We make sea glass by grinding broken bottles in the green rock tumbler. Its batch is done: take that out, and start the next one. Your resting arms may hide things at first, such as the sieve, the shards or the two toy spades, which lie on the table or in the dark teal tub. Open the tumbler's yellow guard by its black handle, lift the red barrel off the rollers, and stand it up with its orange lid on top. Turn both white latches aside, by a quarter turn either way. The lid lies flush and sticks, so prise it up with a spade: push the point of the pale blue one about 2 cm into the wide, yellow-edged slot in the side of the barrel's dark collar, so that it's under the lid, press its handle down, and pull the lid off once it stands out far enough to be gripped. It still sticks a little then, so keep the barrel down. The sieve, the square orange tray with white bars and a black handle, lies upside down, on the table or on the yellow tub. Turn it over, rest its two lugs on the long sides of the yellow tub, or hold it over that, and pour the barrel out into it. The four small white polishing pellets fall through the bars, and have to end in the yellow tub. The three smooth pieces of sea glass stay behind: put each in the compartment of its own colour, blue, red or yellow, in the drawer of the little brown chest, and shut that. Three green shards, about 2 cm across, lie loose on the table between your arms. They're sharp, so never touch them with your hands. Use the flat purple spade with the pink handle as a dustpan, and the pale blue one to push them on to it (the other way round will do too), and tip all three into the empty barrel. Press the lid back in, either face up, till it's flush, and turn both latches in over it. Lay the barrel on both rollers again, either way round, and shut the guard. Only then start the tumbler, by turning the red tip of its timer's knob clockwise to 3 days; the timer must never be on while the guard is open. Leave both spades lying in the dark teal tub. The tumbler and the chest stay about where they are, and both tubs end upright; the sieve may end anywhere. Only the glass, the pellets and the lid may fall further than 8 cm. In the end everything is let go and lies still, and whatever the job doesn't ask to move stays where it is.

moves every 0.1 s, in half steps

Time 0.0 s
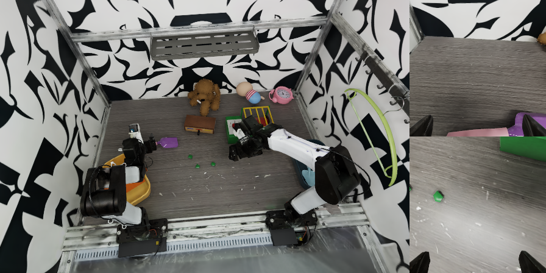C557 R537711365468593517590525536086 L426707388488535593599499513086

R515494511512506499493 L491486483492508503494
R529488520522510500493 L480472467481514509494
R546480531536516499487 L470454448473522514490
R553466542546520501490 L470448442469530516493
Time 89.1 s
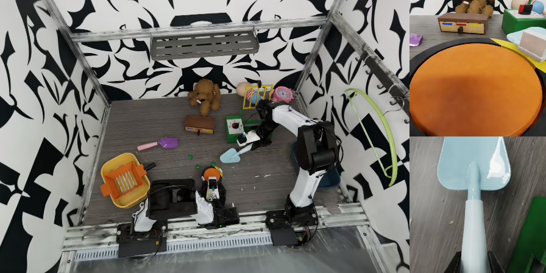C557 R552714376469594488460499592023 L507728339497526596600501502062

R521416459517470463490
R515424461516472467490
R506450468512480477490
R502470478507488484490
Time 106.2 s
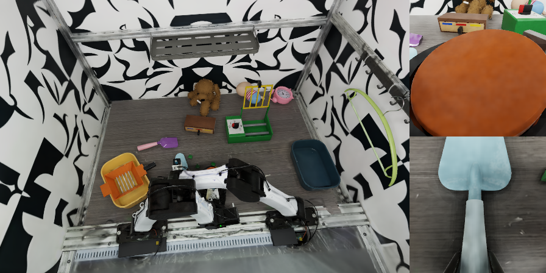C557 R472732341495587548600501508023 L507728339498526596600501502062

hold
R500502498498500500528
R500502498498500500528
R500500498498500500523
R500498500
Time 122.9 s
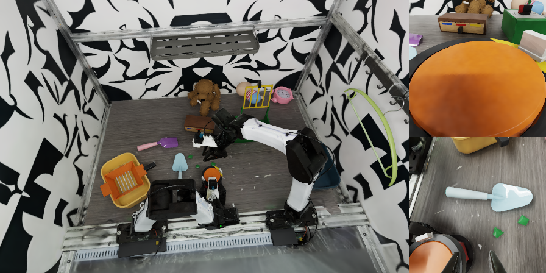C557 R497701357435573478483514598027 L507728338498526596600501502062

R457460519500560498506
R459460519500560498505
R461462519500560498506
R461460519502560498500
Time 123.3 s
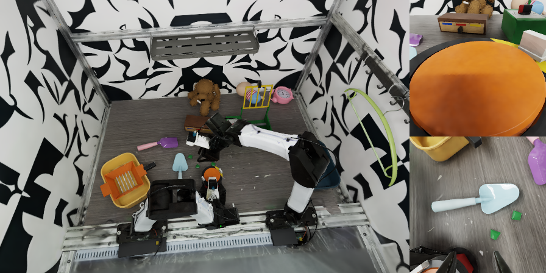C557 R492701357437577494510516598035 L507728338498526596600501502062

R463460515502562500506
R463458515504562500505
R463454517504562502506
R463452519504562502500
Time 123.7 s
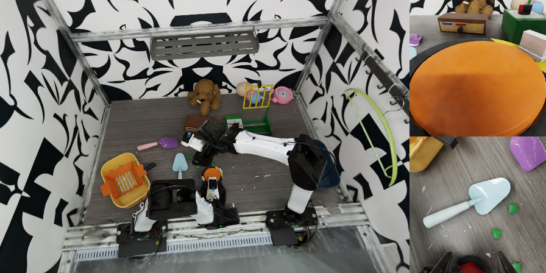C557 R488702356444582509537515592042 L507728338498526596600501502062

R458450523506562502505
R456456521504562502500
R461476513502562498500
R467490508498562496500
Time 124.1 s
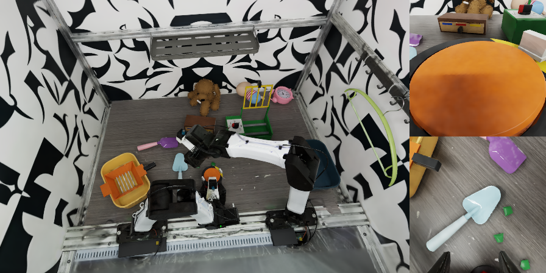C557 R482700357451584525560512579046 L507728338498526596600501502062

R470494504498564494500
R472494504500564496500
R472498498502564496500
R476502494502564494500
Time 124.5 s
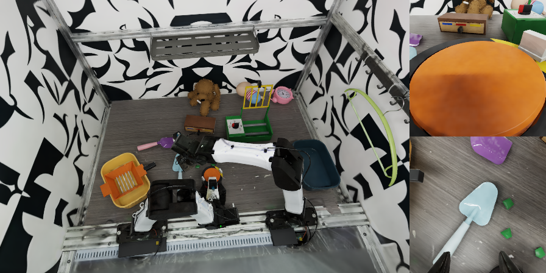C557 R478704355465587535580508560046 L507728338498526596600501502062

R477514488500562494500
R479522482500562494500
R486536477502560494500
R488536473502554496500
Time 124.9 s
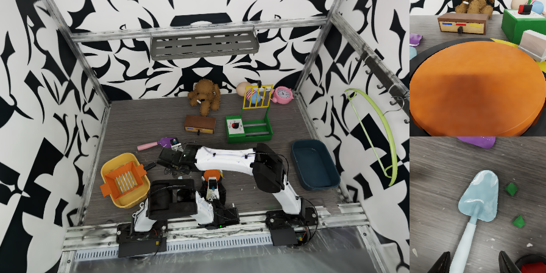C557 R474711351480589541593504537046 L507728338498526596600501502062

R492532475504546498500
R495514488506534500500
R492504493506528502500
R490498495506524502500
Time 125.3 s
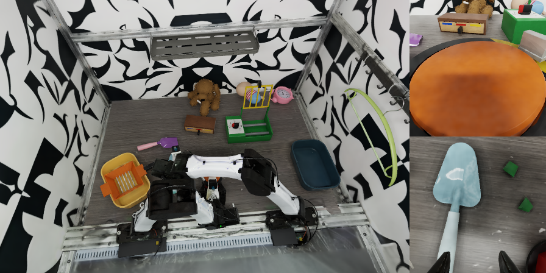C557 R473718347489590543598502521046 L507728338498526596600501502062

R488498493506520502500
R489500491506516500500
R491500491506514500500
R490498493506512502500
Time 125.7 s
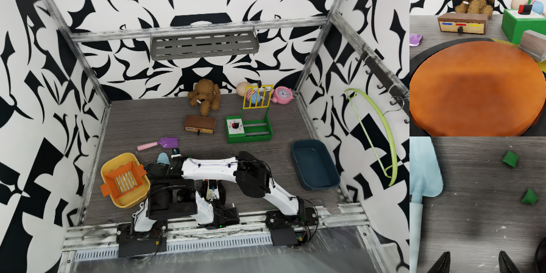C557 R473721345493590543599501514046 L507728338498526596600501502062

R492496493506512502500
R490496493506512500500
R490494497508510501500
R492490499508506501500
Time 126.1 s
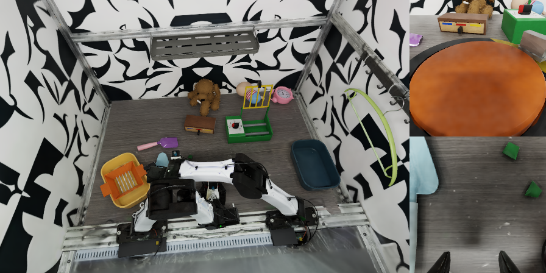C557 R472723344495590543600501510046 L507728338498526596600501502062

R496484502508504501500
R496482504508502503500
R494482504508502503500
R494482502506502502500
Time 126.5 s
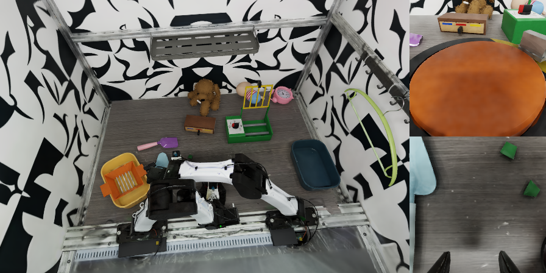C557 R472723344496590544600500509046 L507728338498526596600501502062

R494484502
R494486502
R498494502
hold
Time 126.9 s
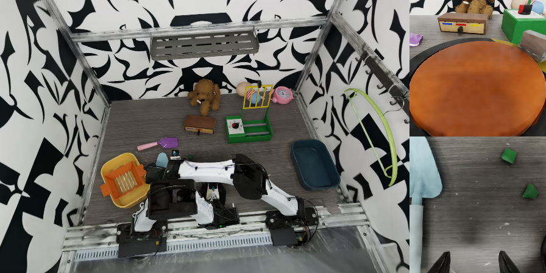C557 R471721344495589546600501508046 L507728338498526596600501502062

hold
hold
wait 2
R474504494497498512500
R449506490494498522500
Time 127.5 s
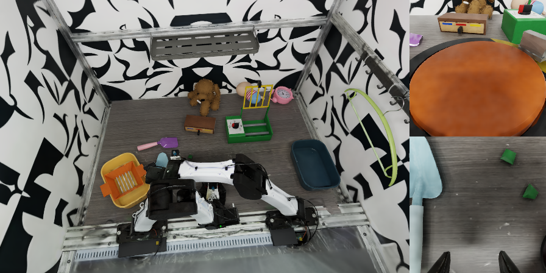C557 R471720344494588546600502508046 L507728338498526596600501502062

R421508484491496535494
R403510477487496543494
R419508478487496537500
R425516483488496533500
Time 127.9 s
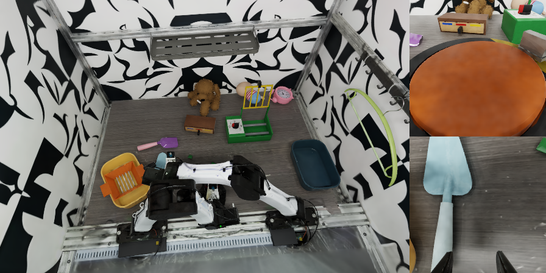C557 R461722343481588543598517509041 L507728338498526596600501502062

R433522487490496529500
R439524490490496525500
R450526492493496520500
R462526495493498514500
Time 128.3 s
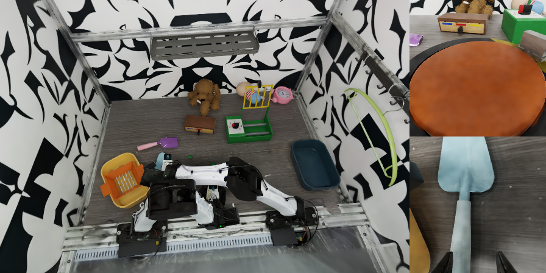C557 R455727342474587541596525509041 L507728338498526596600501502062

R468522498495498512500
R474516498495498510500
R476512498495498510500
R478512500495498508500
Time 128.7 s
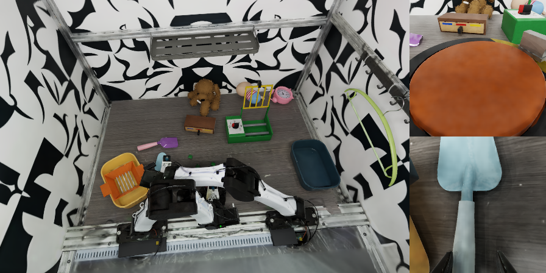C557 R453730342472587541596526509041 L507728338498526596600501502062

R478516500495498508500
R480520501496498506500
R484514501496498506500
R484506501495498508500
